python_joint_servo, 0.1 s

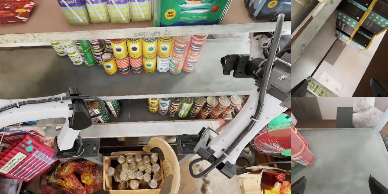R joints -42 59 103 -87 -34 -25, 191 -355 428, 83 1 -55, 0 -100 -3, 92. L joints 112 53 80 -85 70 -63, 100 485 397, 80 53 -29, -6 55 83, 92. Camera -165 -45 839, 48 1 -88, -3 -100 -2
right.servo_j([-0.734, 1.028, 1.804, -1.525, -0.595, -0.445])
right.gripper.move(0.092)
left.servo_j([1.955, 0.933, 1.405, -1.482, 1.220, -1.102])
left.gripper.move(0.092)

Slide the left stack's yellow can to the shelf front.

left.servo_j([1.910, 0.800, 1.392, -1.420, 1.282, -1.169])
